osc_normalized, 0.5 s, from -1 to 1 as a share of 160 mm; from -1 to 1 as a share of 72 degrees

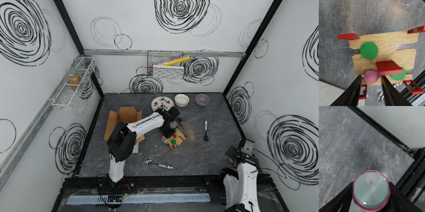R 130 -409 76, 33 -39 -86, -76 -64 0, 70. L 274 4 102, 11 -17 -98, -83 -56 0, 44. Camera -138 82 884, 64 -3 -77, -2 -100 2

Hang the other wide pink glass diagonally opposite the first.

[0.135, 0.291, 0.282, 0.204, -0.108, 0.072, -0.42, -0.005, 0.005, 0.128, -0.001, 0.002, 0.002, 0.06]
